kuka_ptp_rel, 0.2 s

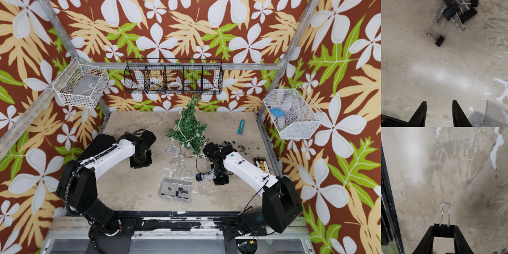R joints 31 82 58 -69 2 -66, 189 -194 94, -3 -5 -100, 99 13 -4, 25. L joints -26 94 69 -64 -10 -43, 271 202 95, 8 15 -99, 26 -96 -12, 28. Camera -116 -51 891, 64 0 -77, 0 -100 0

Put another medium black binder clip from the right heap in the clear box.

R: PTP_REL {A1 6.34, A2 0.91, A3 1.01, A4 -0.79, A5 0.15, A6 7.55}
R: GRIP(13.2)
L: PTP_REL {A1 4.34, A2 3.39, A3 3.47, A4 -0.23, A5 1.08, A6 2.28}
L: GRIP(27.5)
